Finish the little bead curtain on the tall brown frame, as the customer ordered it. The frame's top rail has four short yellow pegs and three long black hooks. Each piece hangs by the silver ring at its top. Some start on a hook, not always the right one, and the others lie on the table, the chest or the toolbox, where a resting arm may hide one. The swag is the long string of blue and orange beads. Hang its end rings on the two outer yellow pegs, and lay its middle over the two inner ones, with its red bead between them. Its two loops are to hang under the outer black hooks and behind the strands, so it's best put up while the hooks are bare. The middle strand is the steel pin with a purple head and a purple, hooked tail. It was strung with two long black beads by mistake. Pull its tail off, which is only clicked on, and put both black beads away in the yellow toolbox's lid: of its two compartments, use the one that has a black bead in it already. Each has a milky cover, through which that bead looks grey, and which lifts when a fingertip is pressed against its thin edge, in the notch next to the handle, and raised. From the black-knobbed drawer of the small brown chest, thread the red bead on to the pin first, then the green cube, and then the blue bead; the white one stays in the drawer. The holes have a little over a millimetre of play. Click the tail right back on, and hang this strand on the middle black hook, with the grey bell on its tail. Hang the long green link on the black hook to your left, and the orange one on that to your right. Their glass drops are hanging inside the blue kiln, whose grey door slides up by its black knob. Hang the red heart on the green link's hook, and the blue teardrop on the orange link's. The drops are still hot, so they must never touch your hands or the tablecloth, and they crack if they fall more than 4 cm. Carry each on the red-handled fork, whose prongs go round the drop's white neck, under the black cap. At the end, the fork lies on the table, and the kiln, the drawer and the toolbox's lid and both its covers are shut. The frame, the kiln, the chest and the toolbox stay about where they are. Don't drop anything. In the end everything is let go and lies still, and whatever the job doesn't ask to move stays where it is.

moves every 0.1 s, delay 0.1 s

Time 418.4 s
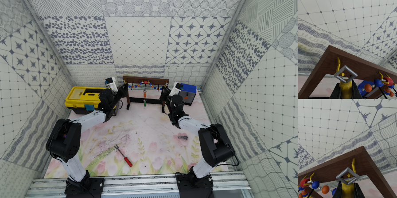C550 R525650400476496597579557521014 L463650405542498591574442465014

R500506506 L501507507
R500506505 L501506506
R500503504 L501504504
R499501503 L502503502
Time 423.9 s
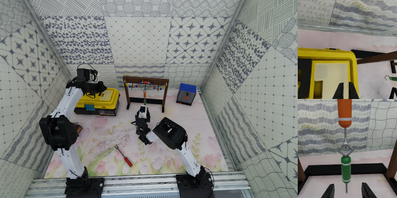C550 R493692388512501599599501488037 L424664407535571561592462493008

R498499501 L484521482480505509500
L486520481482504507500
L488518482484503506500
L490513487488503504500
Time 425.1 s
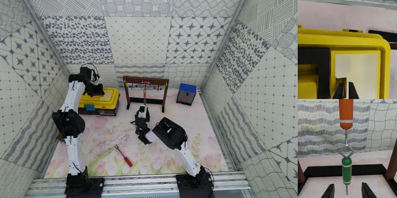C550 R492692388513501599599500487037 L418677405529588538595470497008

L500489497
L500489495
L500489494
L500490494
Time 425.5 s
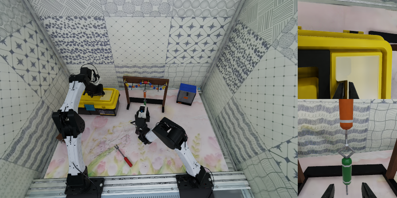C550 R492692388513501599599500487037 L418677406529588538595470497008

L500490495
L500493497
L500497498
hold
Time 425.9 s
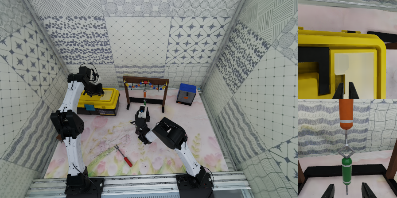C550 R492692388513501599599500487037 L418674405529587540595470496008

L500502499
hold
hold
hold
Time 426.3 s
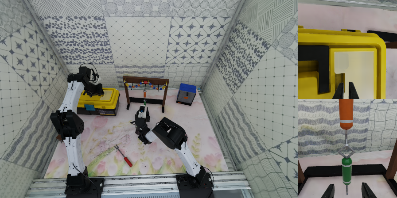C550 R492692388513501599599500487037 L418674404529587539595470496008

hold
R503500509501502501500 L499503501
R506500517502504502500 L498505501499500499500
R507500523502505502500 L498507501
R509502524502505502500 L498509501
R511502522502505502500 L499511501
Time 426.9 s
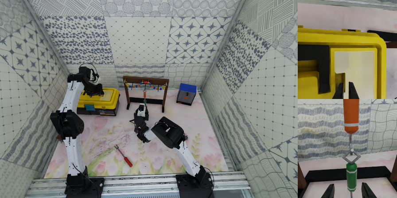C550 R491691392514499599599503486037 L418674404529587539595470496008

R510503520502505502500 L499511501
R507503513501503501500 L502507502
R506502508 L505503503
R506502504 L507503502
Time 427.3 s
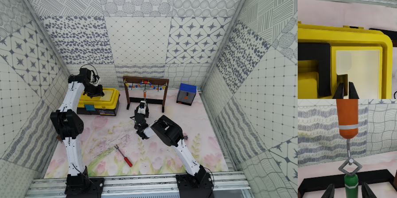C550 R492692397518497598598505482037 L418677404529588538595470496008

R506501503 L508503502
R506501503500502500493 L507503501
R506501503500502500493 L508502501
R506501503500501500486 L508500500
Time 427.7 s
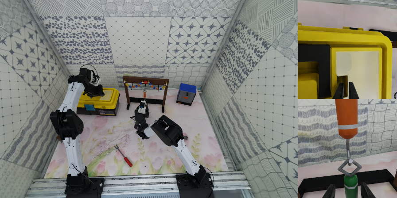C550 R492692397518497598598506482033 L418677404529587539595470496008

R504501502500501500486 L508499500
R502502501500500500486 L507497500
R500501500500500500488 L506495500
R499501500500500500490 L507494500
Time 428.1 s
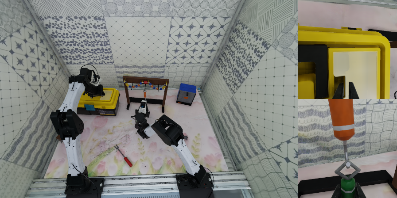C550 R494692398519497598598506481016 L419677404530587538595470496008

R499501500499500500491 L507493500
R499501500499500499494 L507495500
L506497500
L505498501
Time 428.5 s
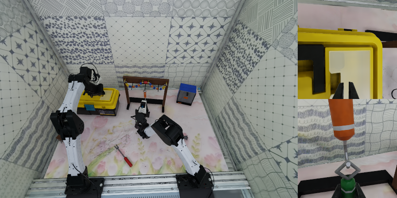C550 R494692398519497598598506481016 L420673404530587540595470495008

L505501501
L503503501
L501507501497499500500
L497510502496499500500
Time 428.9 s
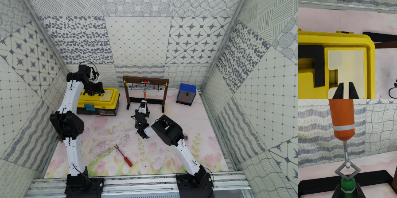C550 R493692398519497598598506481016 L420669404530586542595470494008

L493512503496499500500
L491512504496499499500
L490513503496500499500
L485512501496500495507
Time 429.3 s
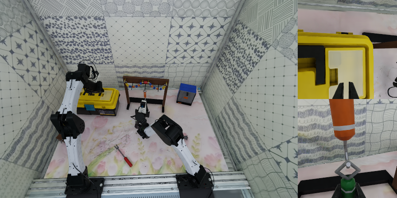C550 R493692398519497598598506481016 L419668404529586542595470495008

L483512499495500492507
L489512494495501490519
L496512491496502489515
L504513491496502491508
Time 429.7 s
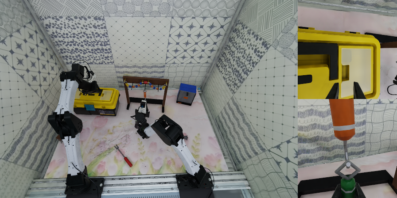C550 R493692398519497598598506481016 L413669403533585540594465497025

L507504492500502493511
L507491496504501494511
L506488496505501495506
L504489499505501496500
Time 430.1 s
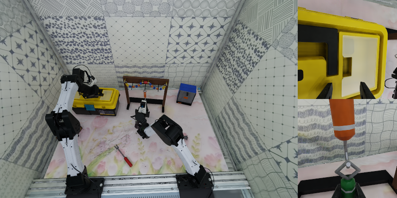C550 R493692398519497598598506481016 L415673398539585535591459498039

L503497500503500496500
L503503500502500497500
L503504500502500497500
L502500502502500498500
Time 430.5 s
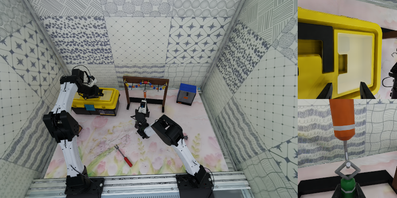C550 R493692398519497598598506481016 L416673397541584535590457497039

L502495503503500498500
L501493503503500498500
L501493503503500498500
L501493502503500498500
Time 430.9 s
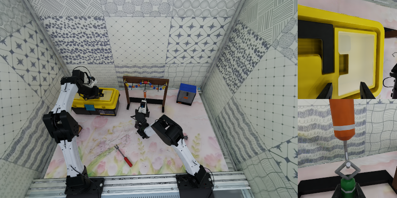C550 R493692398519497598598506481016 L416674397542584535590457497039

L501494502
L500496501
hold
L500503499
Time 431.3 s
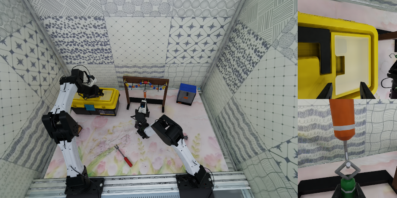C550 R493692398519497598598505481016 L416672398543582538590456495039

L500504499
L500503500
hold
hold
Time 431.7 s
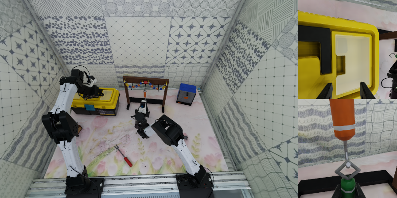C550 R493692398519497598598505481016 L416672398543582538589456495039

R498499496500499500490 L499500507500500504493
R496497492 L499500513500500508493
R497495490500498500490 L499501517500500511486
R497493489 L498511516498499512486
R497491488501498501490 L503523508494499510486
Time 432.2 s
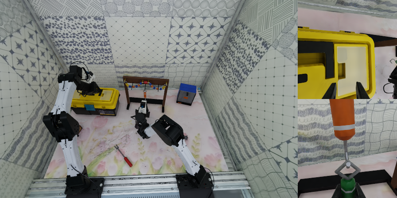C550 R494692397519498598598504481016 L414666402538582544592461494025

R496489489501498502490 L507527504493500509488
R496487489502498502490 L508525502494500507492
R496486489502498503490 L508521503495499506500
R496485491503498504490 L506519503496499504500
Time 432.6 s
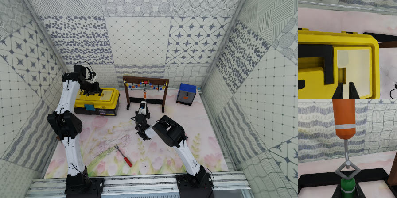C550 R494692394517500599599501483016 L416669404533585541594466494009

R496485490503498504490 L504518503496499504500
R496485490504498504490 L502518503497500503500
R496485488504497504490 L502517503497500503500
R496485491504498504490 L502516503497500503500
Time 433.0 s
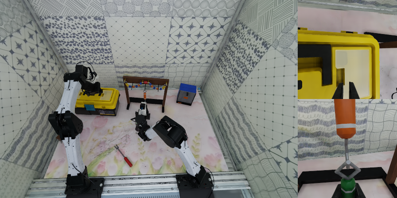C550 R494691392516501599599500484016 L417670404532586541594468495009

R496486493504498505490 L502514503497500503500
R496486496505499505490 L502513503498500502500
R496486496505499505490 L502511503
R496486496505499505490 L500505502
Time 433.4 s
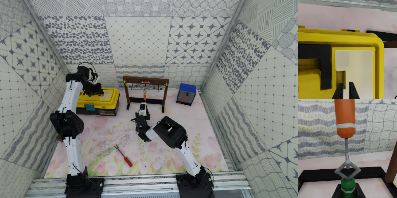C550 R494691391515501599599499485016 L417673404530587539595469495009

R496486496505499505490 L500502501
R497486497504499505490 L500502500
R498487498504499505490 L500502500
R500488500504500504490
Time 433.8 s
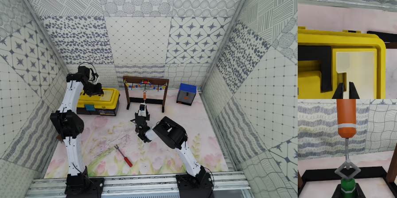C550 R493690390514500599599500486016 L417673404529587539595470496009

R500489501503500503490
R500492501502500502490
R500495501
R500497501
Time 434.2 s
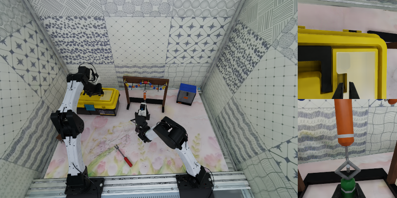C550 R493688390514498599599504486016 L417674405529587539595470496009

hold
hold
hold
hold
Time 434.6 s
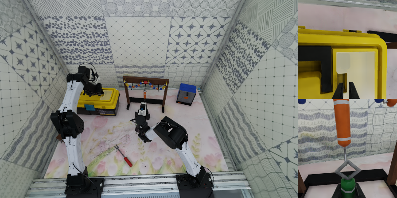C550 R493688390514498599599504486016 L417674405529587539595470496009

hold
hold
hold
hold
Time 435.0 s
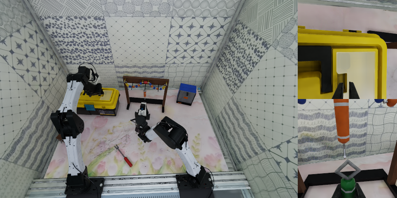C550 R493687390514498599599504486016 L417674405529587539595470496009

hold
hold
hold
hold
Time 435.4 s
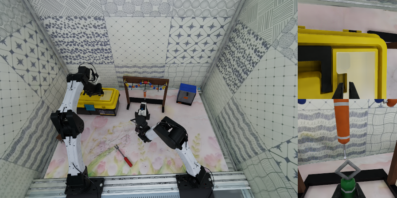C550 R493687390514498599599504486016 L417674405529587539595470496009

hold
hold
hold
hold
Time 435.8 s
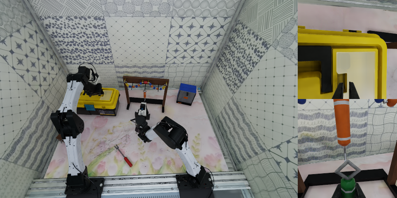C550 R493687390514498599599504486016 L417674405529587539595470496009

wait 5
R493494492 L501501500500500502500
R486487484 L502503500500500504500
R477476485 L502504500500500505500
R471465489500501500490 L502506499500500505500
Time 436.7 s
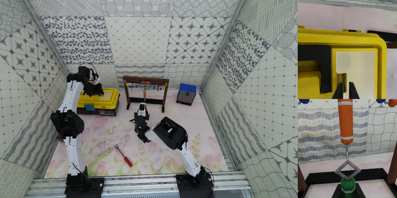C550 R491687388514499599599503486016 L418674404529587539595470496009

R473463496499502499490 L501506500500500505500
R476465499498503497490 L499507500500500504500
R477470498497503495490 L498504501501499504500
R477475497496502494490 L498505501501499503500
